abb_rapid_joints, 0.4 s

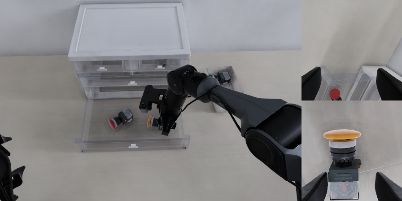R joints 26 128 -96 6 57 -44, 373 -26 47, 4 12 -99, 96 -27 0, 55. L joints 20 46 -29 -14 42 -81, 208 348 190, 60 9 -79, 72 36 59, 66. Camera 12 32 697, 56 -1 -83, -2 -100 0
T_ROB_R: MoveAbsJ [26.2,127.5,-96.3,6.2,57.5,-44.3], vmax, fine, tool0;
T_ROB_R: g_MoveTo 55.4;
T_ROB_L: MoveAbsJ [20.4,46.1,-28.9,-14.4,42.3,-81.1], vmax, fine, tool0;
T_ROB_L: g_MoveTo 66.4;

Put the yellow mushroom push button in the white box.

T_ROB_R: MoveAbsJ [26.8,128.5,-96.8,6.2,58.4,-44.1], vmax, fine, tool0;
T_ROB_R: g_MoveTo 56.4;
T_ROB_L: g_MoveTo 66.9;
